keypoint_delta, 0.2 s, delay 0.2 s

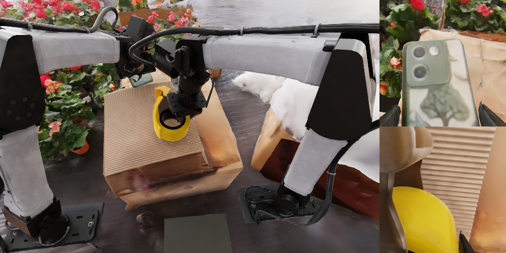R 4 428 336, -8 99 8, 94 5 34, 30. L -181 416 553, -21 70 68, 93 -6 35, 82. Camera 790, 4 82 58, 100 -5 0

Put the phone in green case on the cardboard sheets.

R500520501540504507484499486 L483502431486502484557501524
